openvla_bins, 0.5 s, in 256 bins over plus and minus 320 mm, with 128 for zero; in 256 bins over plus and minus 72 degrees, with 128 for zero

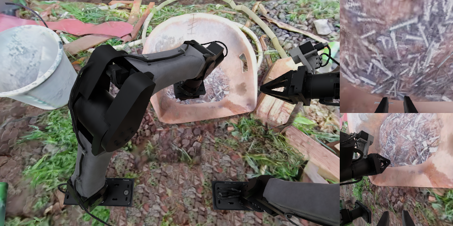R 269 -67 441, -63 -7 77, 73 27 63, 17. L 62 -65 614, -4 25 97, 99 -15 8, 20. Camera 598, -1 -36 -93

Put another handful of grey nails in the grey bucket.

128 128 128 128 128 128 47 128 128 128 128 128 129 58
